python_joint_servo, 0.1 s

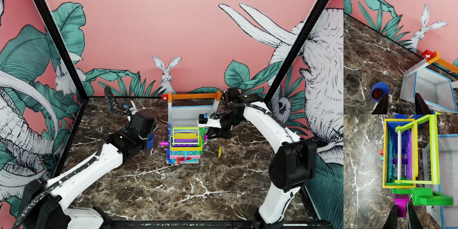R joints 15 104 95 -72 -30 -73, 332 -126 191, -2 52 -86, 100 1 -1, 13. L joints -36 75 61 -19 -34 -49, 361 152 266, 88 3 -47, 26 -86 43, 35. Camera -136 48 887, 64 -1 -76, 0 -100 1
right.servo_j([0.264, 1.821, 1.657, -1.260, -0.520, -1.274])
right.gripper.move(0.013)
left.servo_j([-0.630, 1.302, 1.056, -0.336, -0.594, -0.864])
left.gripper.move(0.035)

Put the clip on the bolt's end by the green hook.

right.servo_j([0.263, 1.819, 1.602, -1.219, -0.520, -1.275])
right.gripper.move(0.000)
left.gripper.move(0.036)
